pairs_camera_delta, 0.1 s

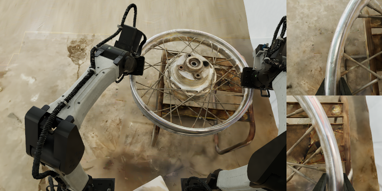R 392 -54 686, 15 2 99, 98 14 -15, 24. L -37 -113 716, 14 -8 99, 98 14 -13, 20. Camera 1059, -1 -44 -90

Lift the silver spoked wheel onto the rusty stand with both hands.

R: position x=+20 y=-63 z=-8 rotation rx=+6.1 ry=-1.6 rz=-1.9 grip=-24 | L: position x=+31 y=-52 z=-33 rotation rx=+7.4 ry=-2.0 rz=-2.1 grip=-20
